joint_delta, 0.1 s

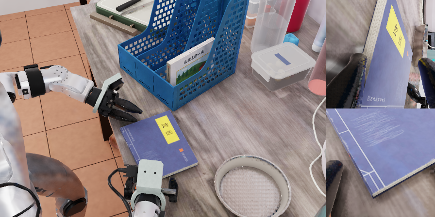R joints -8 -52 31 8 34 -2 31, 277 -111 9, 54 72 -44, 79 -61 -1, 77. L joints -14 19 -6 14 -89 40 2, 323 62 36, 66 -64 -39, 15 -41 90, 45. Camera 68 -498 706, 36 59 -72, 86 -52 0

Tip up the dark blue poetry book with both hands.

R489518518466492534462501 L505465479475516475533501
